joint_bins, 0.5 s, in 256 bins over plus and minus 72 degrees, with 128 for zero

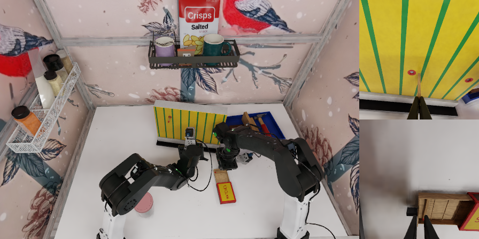R joints 27 113 76 -51 -4 110, 320 -127 35, 0 9 -100, -99 -13 -1, 11. L joints -47 112 53 43 -34 -19, 408 -1 132, 95 -20 -24, -17 -97 16, 4. Camera -121 64 888, 65 0 -76, -2 -100 -1

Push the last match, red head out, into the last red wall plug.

128 128 128 128 128 128 27 128 128 128 129 128 128 0
